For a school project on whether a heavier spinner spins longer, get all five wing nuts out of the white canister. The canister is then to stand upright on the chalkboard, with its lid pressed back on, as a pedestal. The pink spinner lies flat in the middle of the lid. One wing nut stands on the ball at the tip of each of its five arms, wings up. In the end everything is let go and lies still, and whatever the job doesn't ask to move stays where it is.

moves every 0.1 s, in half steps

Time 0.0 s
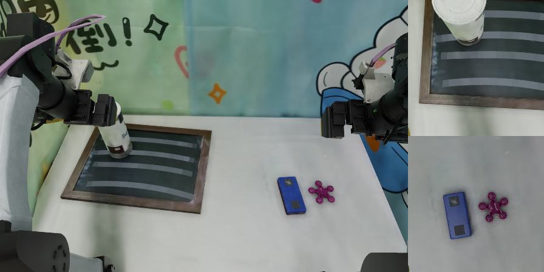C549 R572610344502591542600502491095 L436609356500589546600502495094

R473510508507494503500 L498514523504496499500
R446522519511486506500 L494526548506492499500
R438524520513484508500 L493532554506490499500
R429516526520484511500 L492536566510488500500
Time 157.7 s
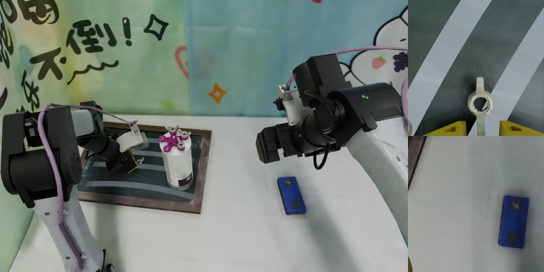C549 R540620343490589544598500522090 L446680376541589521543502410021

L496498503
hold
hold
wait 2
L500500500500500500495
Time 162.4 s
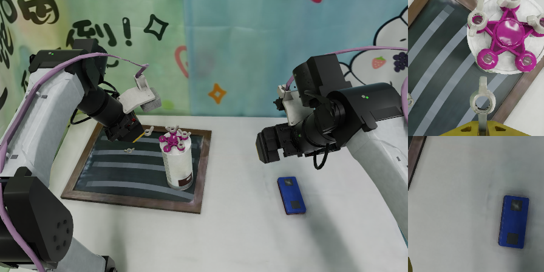C549 R540620343490589544598500522090 L463626359539589524550502413004

L532504511
L537506514
L531514517
L520520521
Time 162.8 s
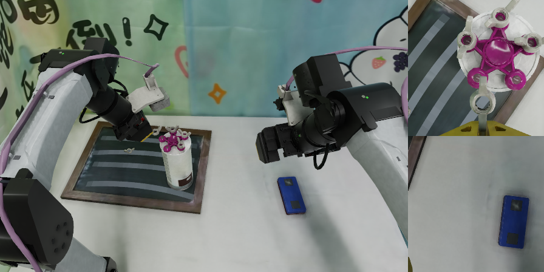C549 R540620343490589544598500522090 L468626360539589524548503413004

L515526520
L515532518
L514536514
L510540511
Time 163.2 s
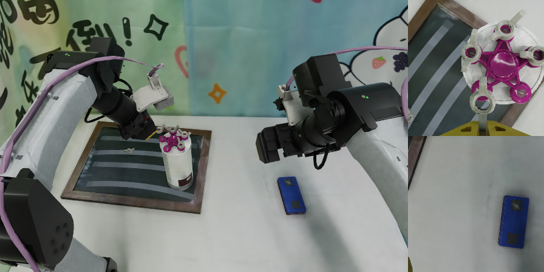C549 R540620343490589544598500522090 L469627361539588526549504413004

L508542509
L505544507
L505536507
L505528507
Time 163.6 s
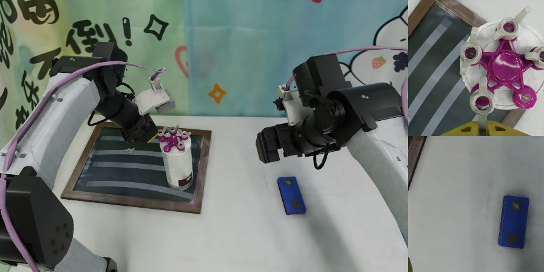C549 R540620343490589544598500522090 L470629362539588526550503413004

L505524505
L505524503
L505524503
L502522502
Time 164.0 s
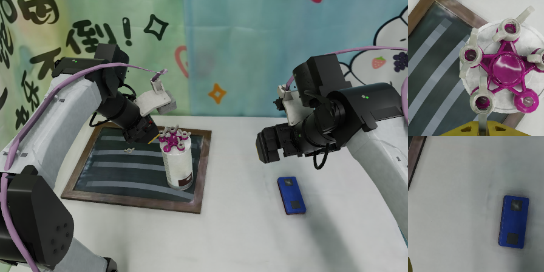C549 R540620343490589544598500522090 L470631362539589525549503413004

L501514504
L500508502
hold
hold
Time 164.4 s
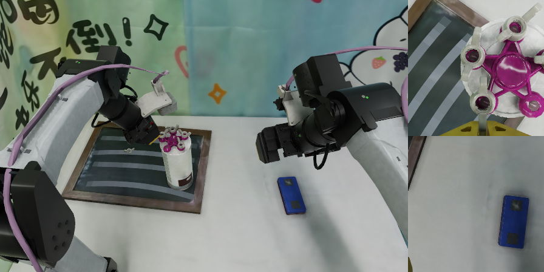C549 R540620343490589544598500522090 L470632363539589524550502413004

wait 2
L499500496
L501500496
L501500496
L499498496
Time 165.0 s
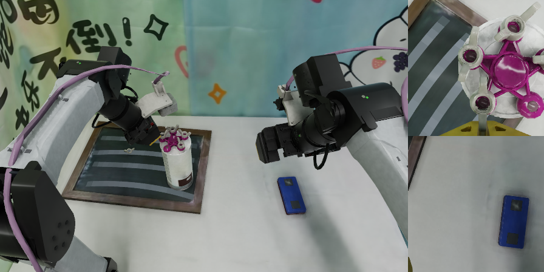C549 R540620343490589544598500522090 L470633362539589524550502413004

L500496498
L500496498
L500496498
L500496498
L500496498
L500496498
L500496498
L500496498
L500496498
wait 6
L500502502
L500506502
L500506502
L500506502
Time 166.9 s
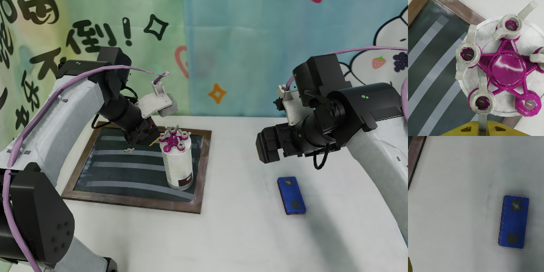C549 R540620343490589544598500522090 L470633362539589524550502413004

L500504502
L500504502
L500502502502500500514
L500500502502500500511
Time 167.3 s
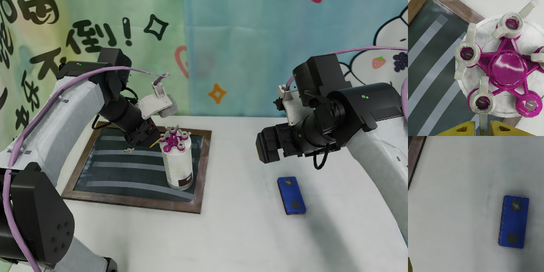C549 R540620343490589544598500522090 L470633362539589524550502413012

L500500502502500500506
hold
hold
hold
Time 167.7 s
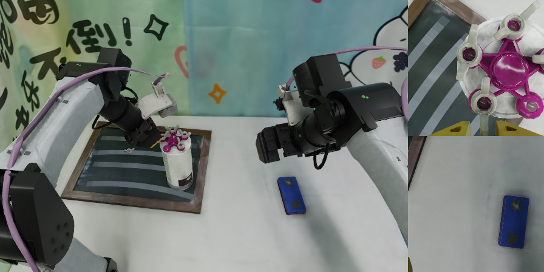C549 R540620343490589544598500522090 L470633362539589524550502413015

L494488499
L489476498
L485456494
L483436493
L464456504494490501500
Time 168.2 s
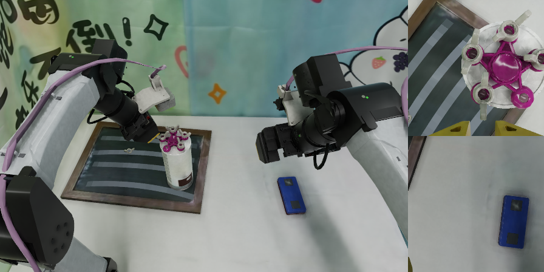C549 R540620343490589544598500522090 L469627362538588527550504414015

L449486510485480505500
L440524518473468506531
L439544526467462509531
L440552530467456511517
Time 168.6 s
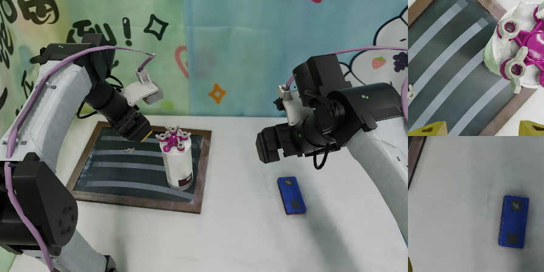C549 R540620343490589544598500522090 L461629365532592522562497422046

L440548532469454511500
L443548534472452513500
L443548536474452512500
L445552537472452513500
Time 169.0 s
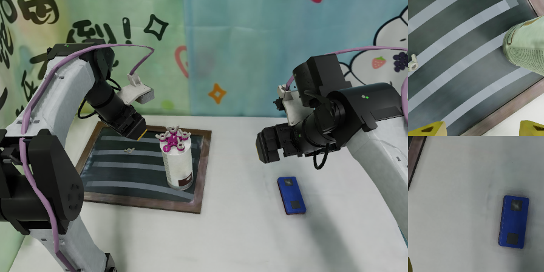C549 R540620343490589544598500522090 L454637370523596515578492438046

L445554537472450513500
L448556539472450513500
L449558537472450513500
L451558536472450513500
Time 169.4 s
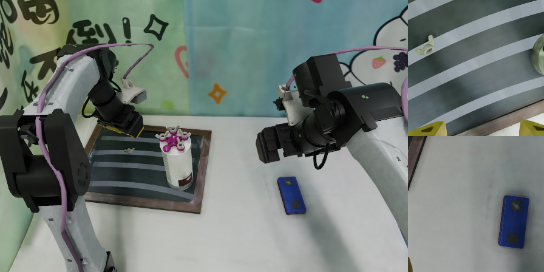C549 R540620343490589544598500522090 L448646376515599508590490458046

L453560534472450513500
L456562529470450513500
L460562527468450513500
L461564524468448513500
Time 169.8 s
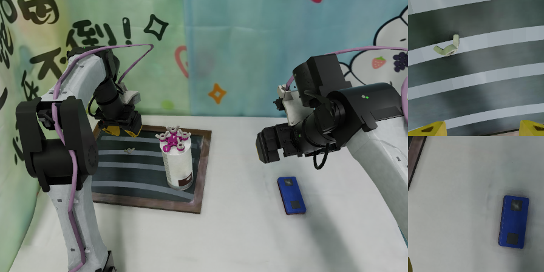C549 R540620343490589544598500522090 L443655383509600499598491481046

L463566524468448513500
L468564517468452513500
L472558513469456511500
L477548506471462511500
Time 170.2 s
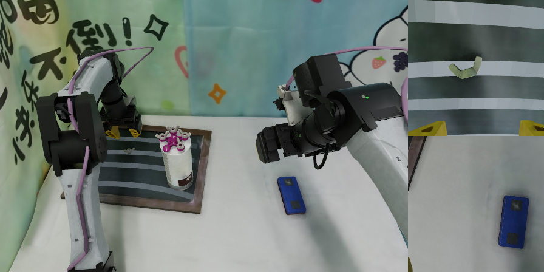C549 R540620343490589544598500522090 L441664389506599489600494503046

L481532495477472508500
L483526493479478507500
L486526490479480505500
L487528494481482505500
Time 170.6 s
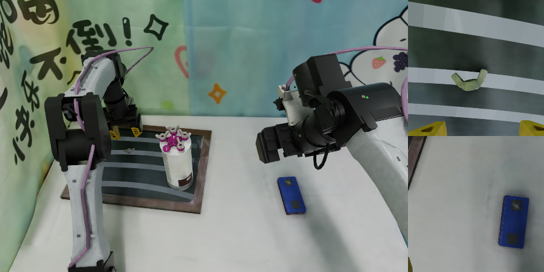C549 R540620343490589544598500522090 L440667391506599486599496513046

L486532490479484505500
L488532488479484505500
L488528490481486505500
L488528490481486505500
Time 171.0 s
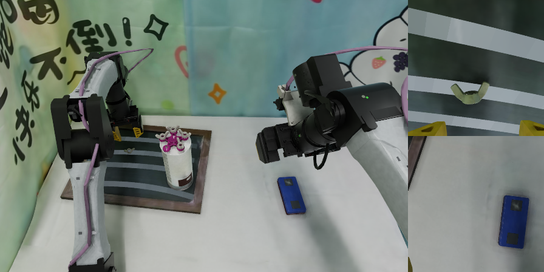C549 R540620343490589544598500522090 L440670392505598482598498520046

L490524485483490505500
L489520484485492505500
L491516479484496503500
L489516482484496503500
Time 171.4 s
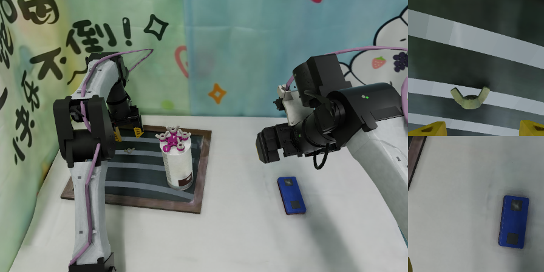C549 R540620343490589544598500522090 L440671393505598481597499523046

L491514481486498502500
L491516483486498502500
L491514483488498502500
L492508487492498501500
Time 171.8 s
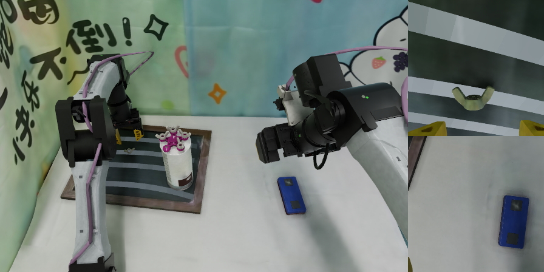C549 R540620343490589544598500522090 L439673391505597477597501524046

L493502493
L493498495
L497496496
L499496496
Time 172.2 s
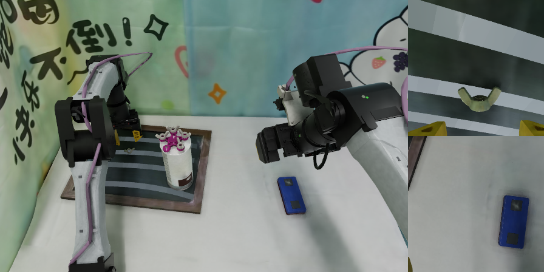C549 R540620343490589544598500522090 L438673391505597476597501524046

L502496498
L502498498
L502498498
L502498498
L502498498
L502498498
L502498498
L502498498
L501512496498502500500
L499524494
L499534492498504500500
L498536498
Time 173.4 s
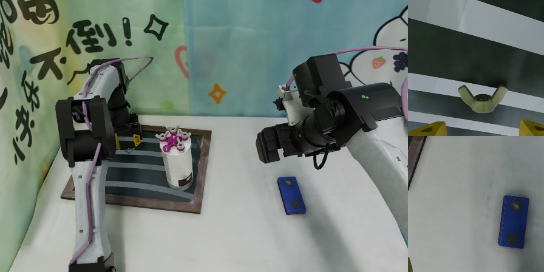C549 R540620343490589544598500522090 L438676387505595470597503524046

L496526513508506501500
L495522521514506502500
L497522521514506502500
L497522521512506502500
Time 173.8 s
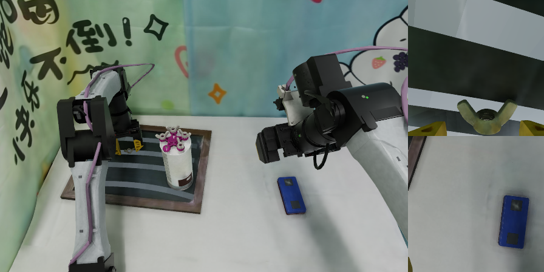C549 R540620343490589544598500522090 L438680386505595469597503524046

L496516527516504501500
L498514527516504501500
L498512523514504500500
L498504523514504500500
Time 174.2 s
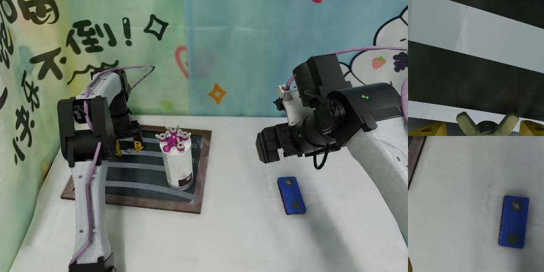C549 R540620343490589544598500522090 L438681386504595469597503524046

L498504523514504500500
L498504523514504500500
L498504523514504500500
L498504523512504500500
L498504523512502500500
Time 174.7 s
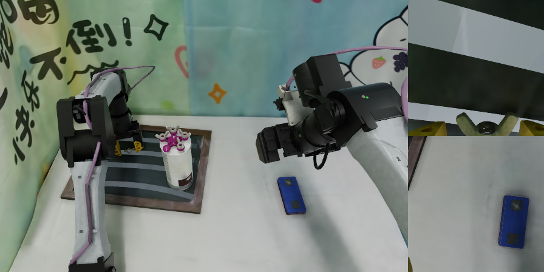C549 R540620343490589544598500522090 L438682387504596471598502522046

L499504520510500500500
L499504518508500501500
L498504514506500501500
L500502510
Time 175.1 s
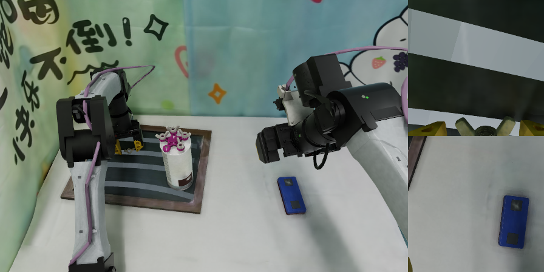C549 R540620343490589544598500522090 L438682388504596473598502521046

L499502508
L499502508
L499502506
L499502506
L499502506
L499502504
L499502504
L499502504
L501502504
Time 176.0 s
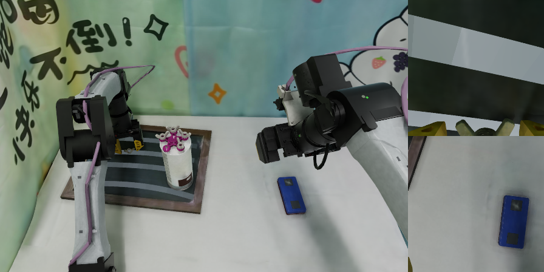C549 R540620343490589544598500522090 L438682389504596474598502521046

hold
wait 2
L500502502500500500495
L500502502500500500495
L500502500500500500494
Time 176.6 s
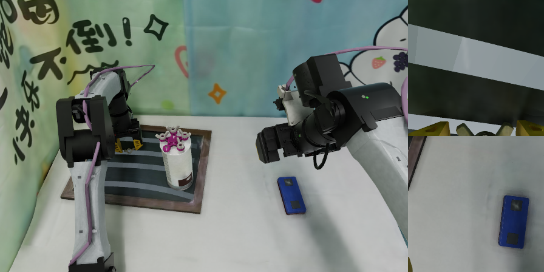C549 R540620343490589544598500522090 L438682390504597476598502521041

L501502494498500500494
L503502493496500499494
L502502489496500499494
L502502488494500499494
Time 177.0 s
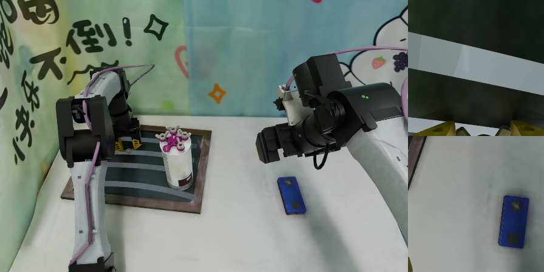C549 R540620343490589544598500522090 L438682391503597477598502521034

L502502488494500499494
L504502487494500499495
L502502489494500499495
L503494491506498501507
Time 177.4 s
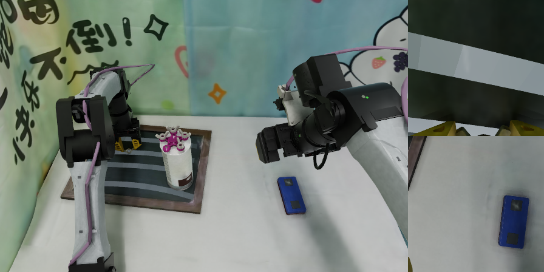C549 R540620343490589544598500522090 L438682391503597477598502521033

L503484491517498505500
L503480495532498509500
L501476504543496513500
L499472516553496516500
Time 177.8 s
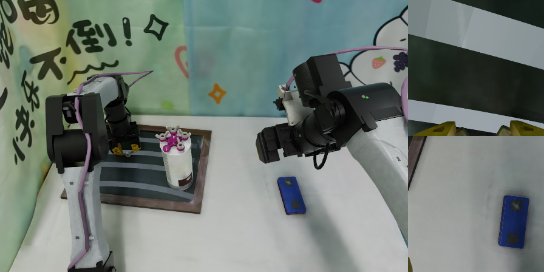C549 R540620343490589544598500522090 L437681387500599489597502523034

L498468527557496517500
L498464535559496517500
L496460539561496516500
L496456539563496516500
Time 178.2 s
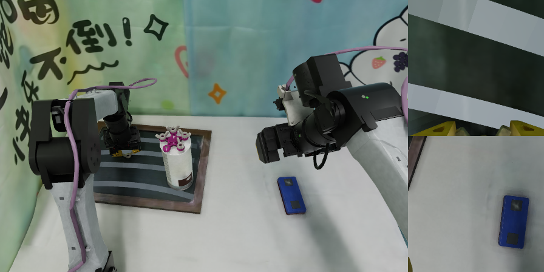C549 R540620343490589544598500522090 L437680387493599513597503525034

L496452539564496518500
L497448541566496518500
L497444543568496517500
L497446543568496517500
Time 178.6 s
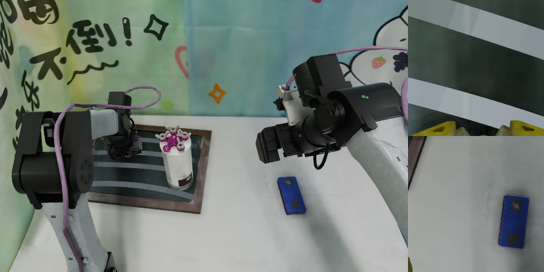C549 R540620343490589544598500522090 L437679387486592537596504526034

L495448543568494517500
L495454545569494515500
L495458543569494515500
L497460541569494515500
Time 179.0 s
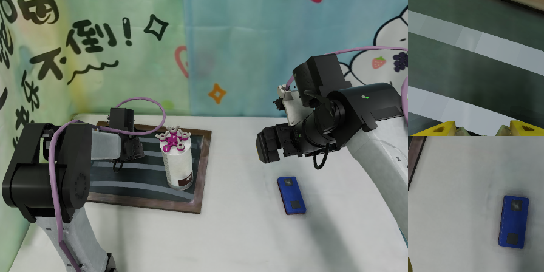C549 R540620343490589544598500522090 L437678389479577560596504529034

L498466537567494515500
L499470531565496516500
L499474529565496516500
L498482525551498514500
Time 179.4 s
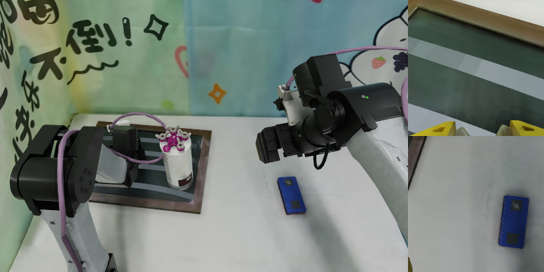C549 R540620343490589544598500522090 L437677391474558577595501532034

L499488518538498510500
L500494512524500508500
L501496506515500506500
L503496504507502505500
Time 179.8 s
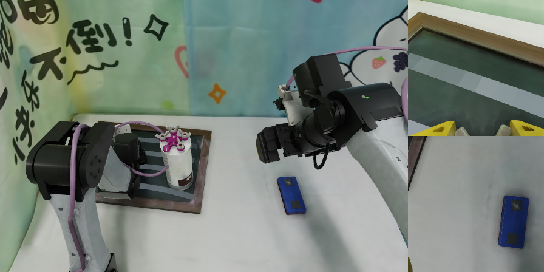C549 R540620343490589544598500522090 L436677393471544585594499533034

L504496499
L504498499
L504498499
L504498499
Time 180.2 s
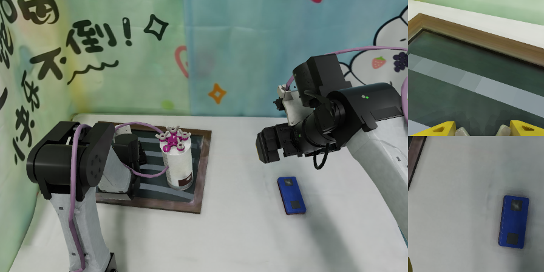C549 R540620343490589544598500522090 L436677393471543585594499533034

L504498501
L502498502
hold
hold
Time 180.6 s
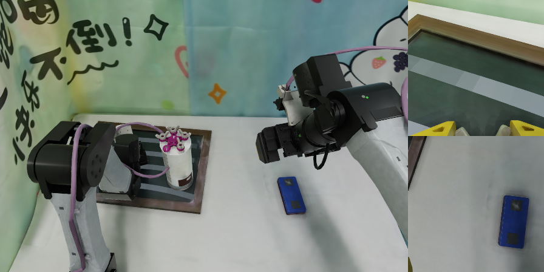C549 R540620343490589544598500522090 L437677393471543585595500532034

hold
L500498500502498500514
L500498500502498500513
L500498500500498500508
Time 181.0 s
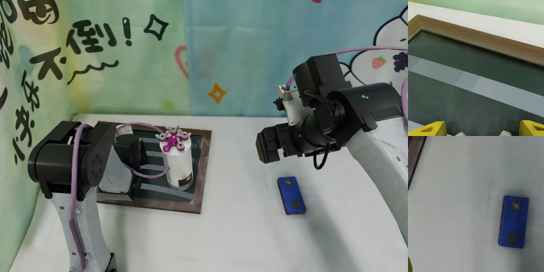C549 R540620343490589544598500522090 L437677393471543585595501532046

hold
hold
hold
L496482501498506500500
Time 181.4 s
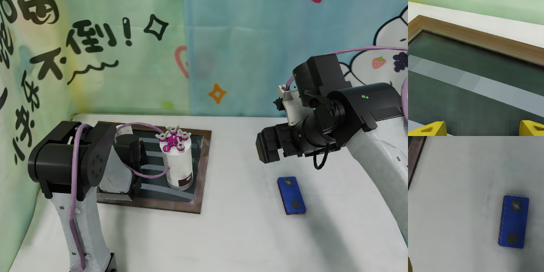C549 R540620343490589544598500522090 L436677393470543585594501533046

L494466499494514503500
L494462501491526506500
L494464501487538506500
L500484498479546509500
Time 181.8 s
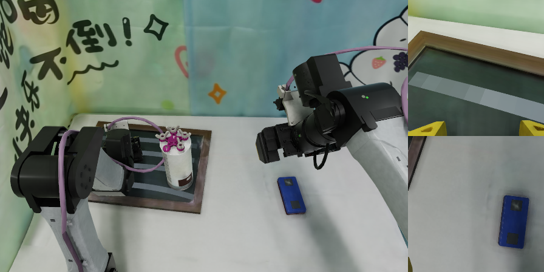C549 R540620343490589544598500522090 L434672393476545586597505524046

L508496497475554510500
L514492502477558510500
L515484504479560509500
L512482502481560509495
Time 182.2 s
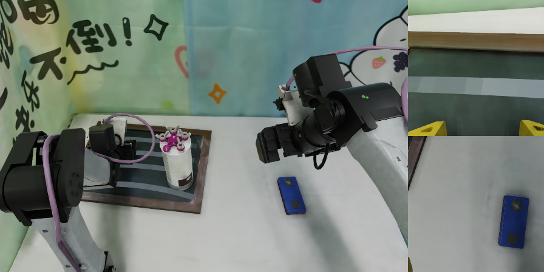C549 R540620343490589544598500522090 L433672392493555583599511501045

L514482500481560509495
L513484496481560509494
L513484492481560509494
L511484490481560507494
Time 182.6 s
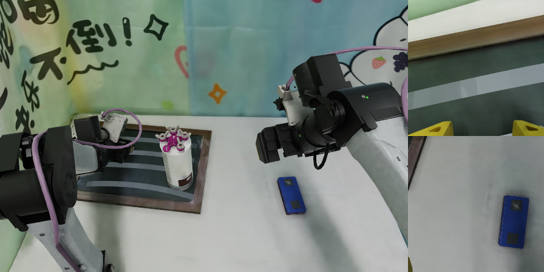C549 R540620343490589544598500522090 L433672393509564577596516476037

L510486486481558507494
L510488484479558505494
L511498480477558506494
L508508476474558504494
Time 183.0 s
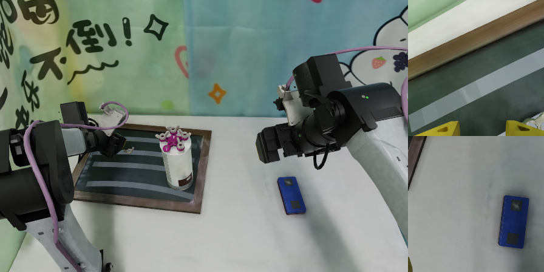C549 R540620343490589544598500522090 L431669394521571567586520452028

L507514470472558503494
L509512468472558503494
L509508468472556501500
L511504466474556500500
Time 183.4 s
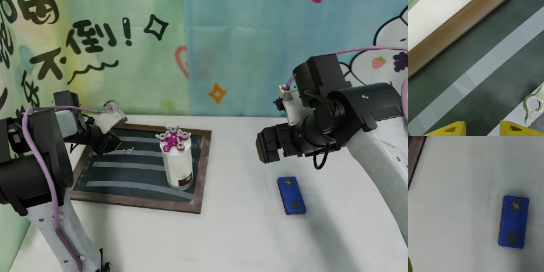C549 R540620343490589544598500522090 L430670393530579554572518433021

L508504464473554498500
L508504460471554499500
L506504461471554499500
L508502460471554499500
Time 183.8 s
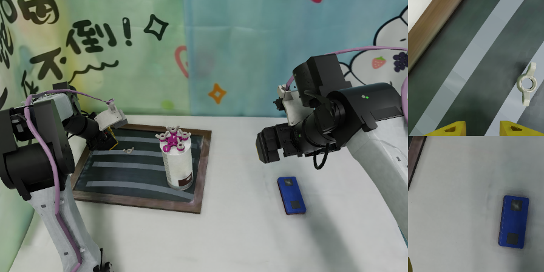C549 R540620343490589544598500522090 L429671393537586535549514414021

L507504456469552499500
L507502456473536496500
L509502456479522495500
L512498460485512492500
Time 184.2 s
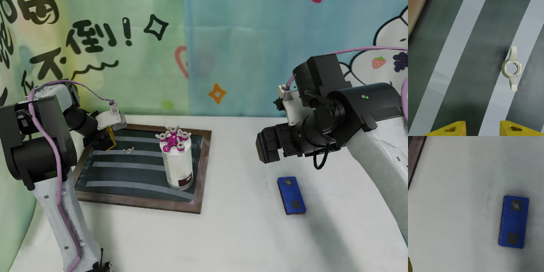C549 R540620343490589544598500522090 L429672391539590521533508406021

L509496470489506492500
L509494478491504491500
L507494481491502491500
L506494487493500493500
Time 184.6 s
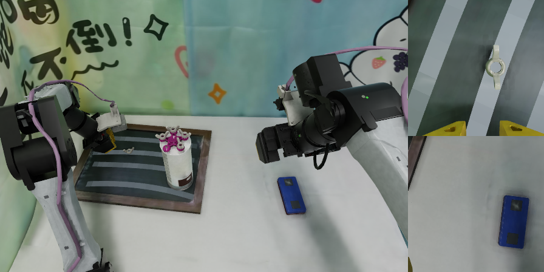C549 R540620343490589544598500522090 L430672388540590517531504405021

L505496491497500492500
L503498495497498494500
hold
hold
